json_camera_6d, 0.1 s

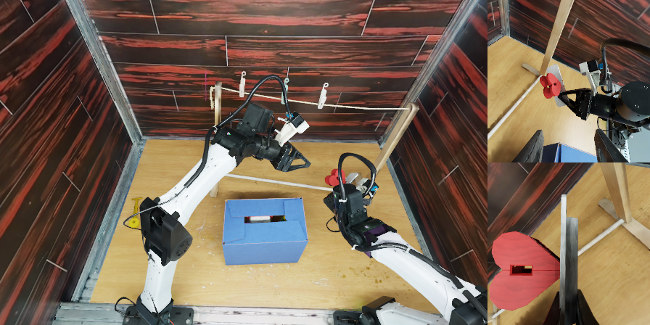R 307 105 836, 18 -31 93, 67 74 11, 15. L 163 -8 721, 90 26 35, 21 45 -87, 51. Camera 893, 0 -63 -78
{"right": {"position": [0.307, 0.105, 0.836], "rotation": [0.723, -0.604, -0.336, 0.668, 0.736, 0.115], "gripper": 0.015}, "left": {"position": [0.163, -0.008, 0.721], "rotation": [0.384, -0.855, -0.347, 0.211, 0.448, -0.869], "gripper": 0.051}}

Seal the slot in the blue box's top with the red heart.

{"right": {"position": [0.291, 0.060, 0.795], "rotation": [0.810, -0.373, -0.453, 0.533, 0.791, 0.300], "gripper": 0.000}, "left": {"position": [0.163, -0.009, 0.718], "rotation": [0.380, -0.854, -0.356, 0.207, 0.453, -0.867], "gripper": 0.053}}
